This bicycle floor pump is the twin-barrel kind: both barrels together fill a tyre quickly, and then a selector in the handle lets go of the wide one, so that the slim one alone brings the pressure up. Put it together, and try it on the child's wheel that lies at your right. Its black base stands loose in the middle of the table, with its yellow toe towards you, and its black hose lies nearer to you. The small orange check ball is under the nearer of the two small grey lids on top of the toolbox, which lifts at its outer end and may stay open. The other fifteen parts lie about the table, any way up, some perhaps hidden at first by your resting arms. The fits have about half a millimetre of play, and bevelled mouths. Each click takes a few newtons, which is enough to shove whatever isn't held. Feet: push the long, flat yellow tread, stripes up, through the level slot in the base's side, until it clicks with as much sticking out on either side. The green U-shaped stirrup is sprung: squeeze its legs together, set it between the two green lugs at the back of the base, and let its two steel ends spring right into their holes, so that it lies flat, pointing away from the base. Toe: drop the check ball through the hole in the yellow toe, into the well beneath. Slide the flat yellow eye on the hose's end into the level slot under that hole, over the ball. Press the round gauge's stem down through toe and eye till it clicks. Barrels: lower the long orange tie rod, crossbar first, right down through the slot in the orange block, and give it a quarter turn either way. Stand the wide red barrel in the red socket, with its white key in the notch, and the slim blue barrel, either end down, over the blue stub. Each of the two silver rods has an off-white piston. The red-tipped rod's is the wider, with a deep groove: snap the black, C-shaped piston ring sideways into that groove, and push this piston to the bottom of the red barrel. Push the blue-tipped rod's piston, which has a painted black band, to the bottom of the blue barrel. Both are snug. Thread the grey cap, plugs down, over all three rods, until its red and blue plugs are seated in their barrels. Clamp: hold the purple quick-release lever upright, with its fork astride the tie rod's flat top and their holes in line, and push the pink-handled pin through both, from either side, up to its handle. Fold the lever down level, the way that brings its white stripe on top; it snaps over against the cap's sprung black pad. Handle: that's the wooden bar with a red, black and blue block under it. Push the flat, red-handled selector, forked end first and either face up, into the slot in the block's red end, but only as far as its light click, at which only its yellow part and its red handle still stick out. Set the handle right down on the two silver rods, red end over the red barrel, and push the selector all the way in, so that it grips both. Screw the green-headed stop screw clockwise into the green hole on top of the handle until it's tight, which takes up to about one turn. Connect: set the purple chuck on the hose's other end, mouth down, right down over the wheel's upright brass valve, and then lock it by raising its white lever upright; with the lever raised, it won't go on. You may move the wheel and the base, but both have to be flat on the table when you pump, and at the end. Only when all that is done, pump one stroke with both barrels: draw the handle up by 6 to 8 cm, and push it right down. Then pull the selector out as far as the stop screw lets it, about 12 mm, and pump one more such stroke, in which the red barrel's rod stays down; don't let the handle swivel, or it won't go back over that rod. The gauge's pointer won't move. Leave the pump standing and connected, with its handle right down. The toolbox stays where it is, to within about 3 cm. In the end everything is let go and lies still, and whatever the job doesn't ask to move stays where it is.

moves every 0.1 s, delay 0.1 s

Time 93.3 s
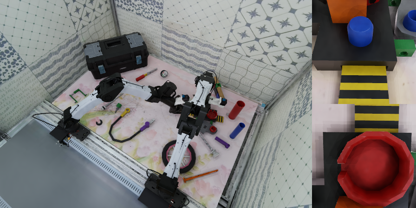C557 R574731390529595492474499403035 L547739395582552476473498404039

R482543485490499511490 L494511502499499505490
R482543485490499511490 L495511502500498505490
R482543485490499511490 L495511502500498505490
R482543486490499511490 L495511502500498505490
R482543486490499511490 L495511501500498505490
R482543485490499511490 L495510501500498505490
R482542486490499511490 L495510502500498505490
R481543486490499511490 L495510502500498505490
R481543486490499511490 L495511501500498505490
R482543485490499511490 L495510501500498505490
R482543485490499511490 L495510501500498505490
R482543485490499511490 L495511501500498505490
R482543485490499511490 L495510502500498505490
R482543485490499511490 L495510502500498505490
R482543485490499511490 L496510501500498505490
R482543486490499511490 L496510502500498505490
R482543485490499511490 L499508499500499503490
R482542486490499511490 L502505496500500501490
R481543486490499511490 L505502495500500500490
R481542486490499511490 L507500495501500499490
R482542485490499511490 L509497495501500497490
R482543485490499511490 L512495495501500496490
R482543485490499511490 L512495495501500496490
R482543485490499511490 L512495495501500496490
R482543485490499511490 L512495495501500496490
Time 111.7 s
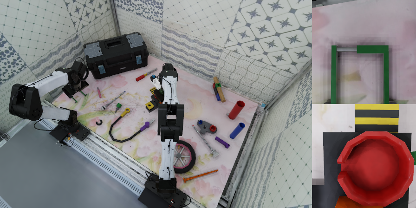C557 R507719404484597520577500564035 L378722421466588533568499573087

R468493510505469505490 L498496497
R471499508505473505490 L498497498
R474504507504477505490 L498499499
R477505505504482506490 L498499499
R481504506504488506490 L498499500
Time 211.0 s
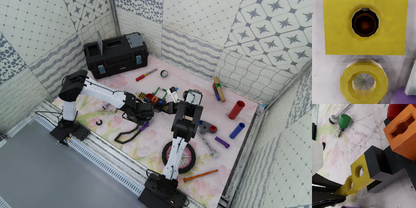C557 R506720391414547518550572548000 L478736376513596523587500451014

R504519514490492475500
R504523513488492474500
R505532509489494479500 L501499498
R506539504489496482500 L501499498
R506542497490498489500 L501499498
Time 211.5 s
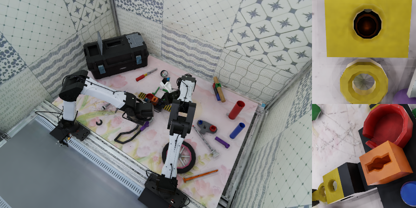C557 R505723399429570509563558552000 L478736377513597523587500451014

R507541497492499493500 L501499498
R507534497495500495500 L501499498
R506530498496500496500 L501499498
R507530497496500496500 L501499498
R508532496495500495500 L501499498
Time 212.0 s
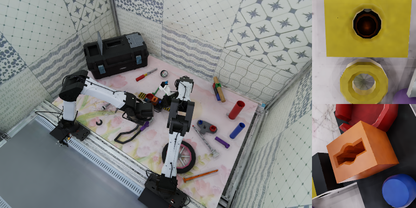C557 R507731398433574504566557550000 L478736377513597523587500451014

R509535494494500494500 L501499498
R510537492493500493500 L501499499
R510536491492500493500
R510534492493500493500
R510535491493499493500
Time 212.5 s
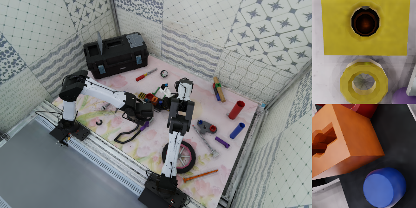C557 R508735397436576502568555549000 L478736376513597522587500451014

R510536491492499493500
R511538490492499492500
R512540490492499492500
R513543489491499491500
R514546488490499490500
R514547488490499490500
R514546488490499490500
R514546488490499490500
R514546488490498490500
R514546488490498490500
R514546487490498490500
R514546488491499490500
R514546488491498490500
R514547488491498490500
R514546488491498490500
R514546488491498490500 L502499502
R514546488491498490500 L503499505
R514547487491498490500 L503500506
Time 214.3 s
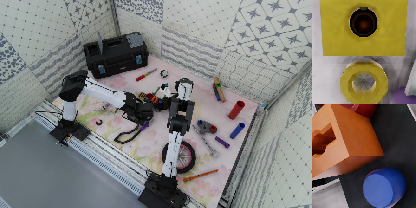C557 R508735397435576502568556548000 L479736376513597522587499451014

R514547487491499490500 L503501508
R514546487491498490500 L503503508
R514547487491498490500 L502503507
R514546487491498490500 L502504507
R514546488491498490500 L503503508
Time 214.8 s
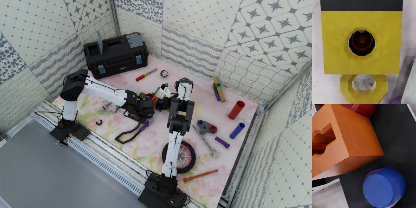C557 R508735397435576502568556548000 L480735379513597521587499451014

R514546487491498490500 L503503508
R514546487491498490500 L504502509
R514546488491498490500 L504502509
R514547488491498490500 L504502508
R514546488491498490500 L504502508
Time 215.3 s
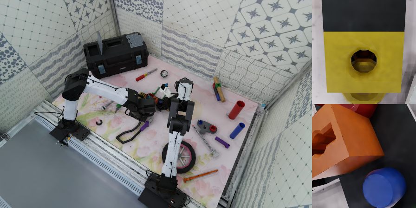C557 R508735397435576502568556548000 L481735381513597521587499451014

R514546488491499490500 L504502509
R514546488491498490500 L504502508
R514546488491498490500 L504502509
R514546488491498490500 L505502509
R514546488491498490500 L504502508
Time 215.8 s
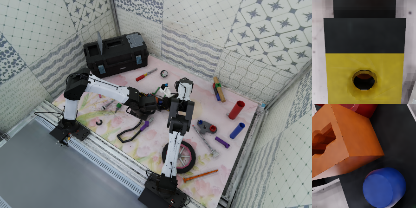C557 R508735397435576502568556548000 L482735384513597521587499451014

R514547487491498490500 L503502506
R514547488491499490500 L502502504
R514546488491498490500 L502502503
R514546487491498490500 L502502502
R514546487491498490500 L502502502
R514546488491498490500 L501502502
R514546488491498490500 L501502502
R514546488491498490500 L501502502
R514546487491499490500 L501502502
R514546488491498490500 L501502502
R514546488491498490500 L501502502
R514546487491498490500 L501502502
R514546488491498490500 L501502502
R514546488491498490500 L501502502
R514546488491498490500 L501502502
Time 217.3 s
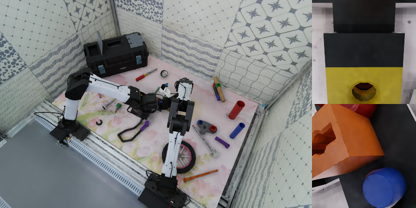C557 R508735397435576502568556548000 L483735385513597521587499451014

R514546488491498490500 L501502501
R514546488491498490500 L501502501
R514546488491498490500 L500502501
R514546488491498490500 L500502501
R514546487491498490500 L501502501
R514547487491498490500 L501502502
R514546488491498490500 L501502501
R514546488491498490500 L500502501
R514546487491498490500 L500502501
R514546488491498490500 L501502501
R514547487491498490500 L501502501500499500518
R514546488491498490500 L500502502500499500518
R514546488491498490500 L501502501500500500516
R514546488491498490500 L500500501
R514546488491498490500
R514546488491498490500
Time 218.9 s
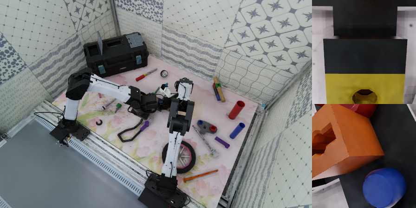C557 R508735397435576502568556548000 L483736385513597521587500451031

R514546488491498490500
R514546488491498490500
R514546488491499490500
R514546488491498490500
R510532491493499493500
R506518494496499496500
R501504498498499499500
R501504498
R501490499499500499500
R499476500500500500500
R499474501
R504464498505501498500
R509457494509502496500
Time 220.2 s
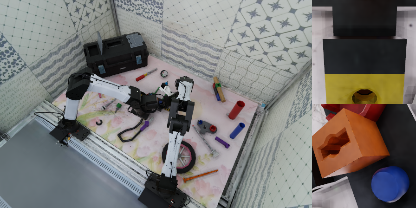C557 R508731397436576502568556548000 L483736385513597521587500451031

R510460493509502496500
R517463493515503493500
R522471492518504490500
R527474489521505488500
R530469495526505486500
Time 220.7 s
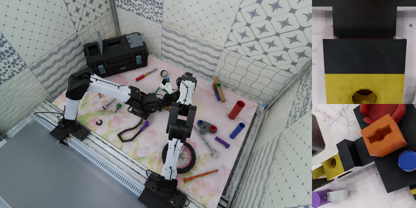C557 R511716391440579515572544553000 L483736385513597521587500451031

R530466499529504485500
R529466499529504484500
R525469496529503485500
R522470493529502486500
R512474485528500487500
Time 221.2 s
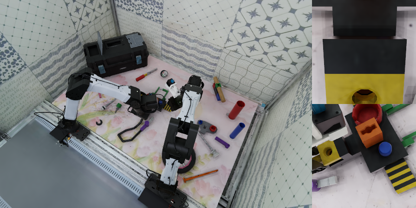C557 R518702384453577543579516559000 L483736385513597521587500451031

R503476480527497489500
R499482485523496491500
R491487487519494494500
R483494487515493497500
R476499480513491499500
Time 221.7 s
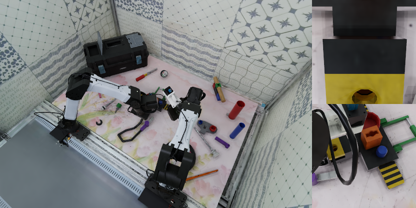C557 R516697373457570557577496563000 L483736385513597521587500451031

R480497486511493499500
R477497487510491500500
R475499486509491501500
R470504479508490502500
R477502485507492502500
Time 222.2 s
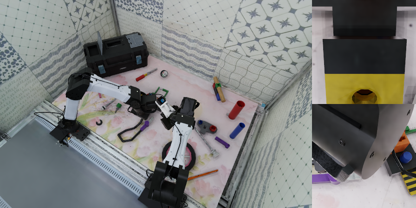C557 R505699363450566556570493571000 L483736385513597521587500451031

R477500486508492502500
R475501485508492502500
R469504478507491502500
R477501485506493502500
R478500486506494502500 L499491497
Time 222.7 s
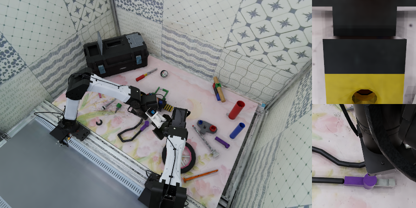C557 R494701352443562553562490578000 L483736385513597521587500451031

R476503484506494503500 L498482494
R470506477506492503500 L496473492
R479503485505495503500 L499473493
R479502488505495503500 L501468500502502499533
R477503486504495503500 L501467508503504500533
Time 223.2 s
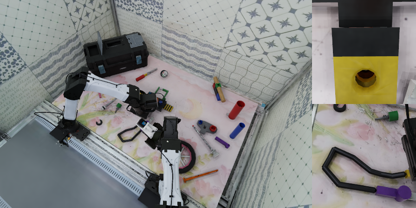C557 R484703343436559549554488584000 L483730384513597521586499450046

R470506479505493503500 L501464514505506501518
R480503488504497502500 L500470512505506501500
R482506491506498501500 L500470520506508501500
R480508492508498500500 L501471526507511502500
R473514485509496499500 L504467533509514502500
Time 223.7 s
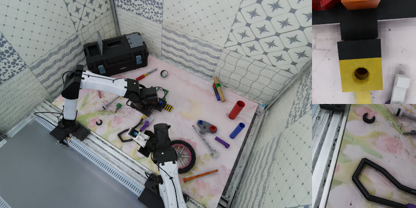C557 R473707332428556541542487590000 L485721388514596523582502442063

R484514499515500497500 L507467539511518502500
R497512518520505495500 L508470541512521503500
R505508528519508495500 L506478532510518503500
R513504537521509494500 L507485532510518503500
R520502544523510493500 L508491532511519504500
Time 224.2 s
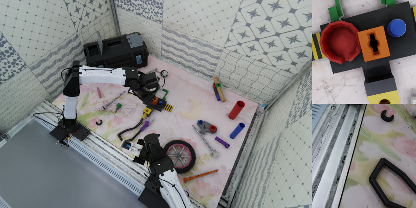C557 R469714330429554545537473589000 L488712402519594529569508428063

R521502543522509493500 L509494530510517503500
R524501543523508492500 L514495534510517501500
R524497545525507492500 L516499535511518501500
R523495543525507492500 L517501534510517501500
R524496544525506491500 L519505535510518501500
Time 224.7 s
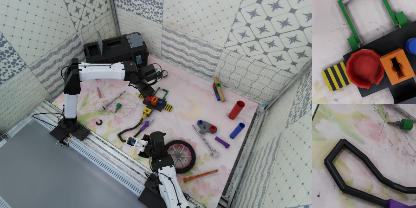C557 R479721343441553562543455579000 L489709413523591534553518417063

R525494545527506491500 L520508536510519501500
R525492544526506491500 L520508534510518500500
R526491545527507491500 L521508534510519500500
R526486546529506490500 L523509533509520500500
R526483546530506490500 L522510530508519500500
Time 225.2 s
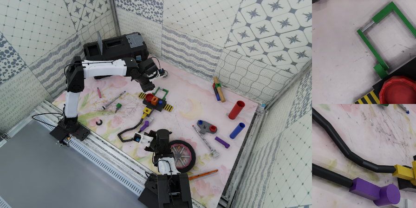C557 R488728355451549572541440569000 L492712426527588538534528411063

R528483546530507489500 L523511532508519499500
R529481546531507489500 L524508533509520499500
R528480545530508489500 L524506532508519498500
R521473537527506491500 L526507536509521498500
R514466528524505494500 L526509539510523498500
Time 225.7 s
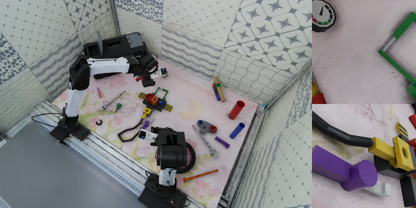C557 R496734366460541582538426555000 L496715438532586540515537408063

R510467519519504496500 L523507531508519498500
R509478512513504497500 L523507530508519498500
R508485509509504498500 L523505527508519498500
R508487508508504498500 L525505527508519497500
R508489508507504499500 L521505519506514497500
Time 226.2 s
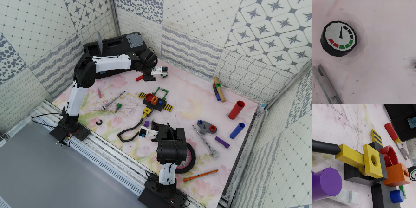C557 R496728369461532586536419547000 L500718450539583540495545411063

R508490507506504499500 L518506517505512497500
R508491507506504499500 L517505516504511497500
R508492507505504499500 L518504516504511497500
R508492507505504499500 L516504515504509497500
R508492506505504499500 L514505513503508497500
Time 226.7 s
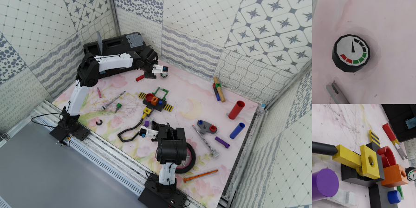C557 R496727370461532587536419546000 L502719456543581539484550415063

R508492506505504499500 L514505512502507497500
R508492506505504499500 L514505512502507497500
R507492506505504499500 L514505512502507497500
R507492506505504499500 L512506509502506497500
R506493506505503499500 L511506506501505497500
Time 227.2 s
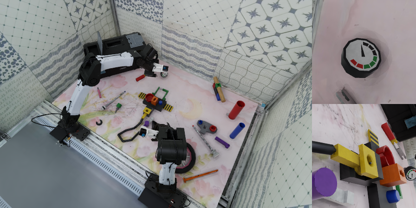C557 R497727370462531587536418545000 L504720459545580539479552417063

R506494505504503499500 L511505504500503497500
R505494505504502499500 L511505503500503497500
R505493505504502499500 L510505504500502496500
R505493505504502499500 L510505503499502497500
R505493505504502499500 L510506503499502497500
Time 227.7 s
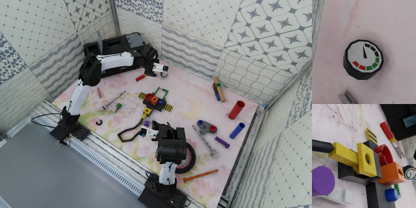C557 R497727370462531587536418544000 L504719459546580538477553418063

R504493505504502500500 L509506503499501497500
R504493505504502500500 L508507502499501497500
R504493504504502500500 L508507502499501497500
R504493504504502500500 L508507502499501497500
R504493504504502500500 L508507502499501497500
R504494504504502500500 L508507502499501497500
R504494504504502500500 L508507502499501497500
R503495504503502500500 L508507503499501497500
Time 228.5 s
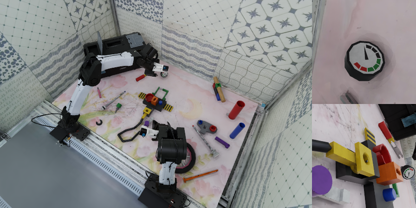C557 R497727370463530588536417543000 L505719459547580538477553418063

R503495503 L507507502
R503495503 L505504502
R503495503 L504500502
R503495503 L504498502
R503495503 L504499502
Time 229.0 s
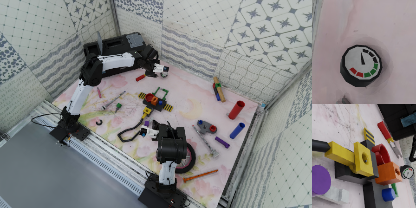C557 R498727370463530588536417543000 L505721459547580537477552418063

R503495503 L503499502
R503495503 L503499502
R502495503 L503499502
R502496503 L503499502
R501496502 L503499502
R501497502 L503499502
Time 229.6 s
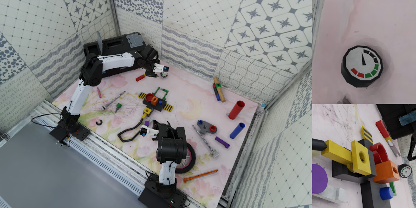C557 R498726371464529589536417542000 L506721460548579537477552418063

R500498501 L503500502
R500498501 L502500501
R500498501 L502499501
hold
hold
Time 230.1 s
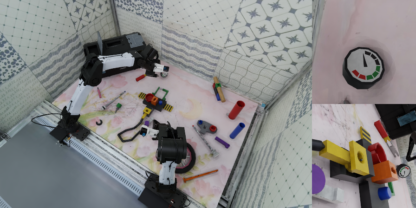C557 R498726371464528589536416541000 L506721460548579537478553418063

L503502503502507501500
L505505505504515502500
L505508507506521503500
L505510506507525504500
L509511505507524504500
L512511503506522504500
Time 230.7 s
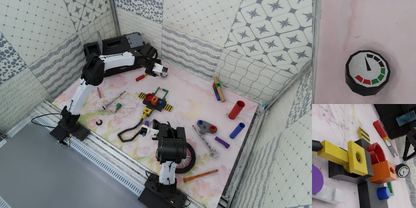C557 R498725371464528589537416541000 L508724464554578532461556427063

L511512500505518504500
L507514496502513504500
L504514494500509504500
L504512494499506503500
L505510494499504503500
